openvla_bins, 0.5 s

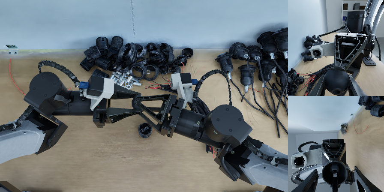R -7 24 527, -93 -32 17, 4 38 92, 62. L -19 17 529, 100 0 1, 0 93 -36, 37. Camera 687, 0 -35 -93

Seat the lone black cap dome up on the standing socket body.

155 134 129 129 130 128 169 111 130 130 127 125 127 89
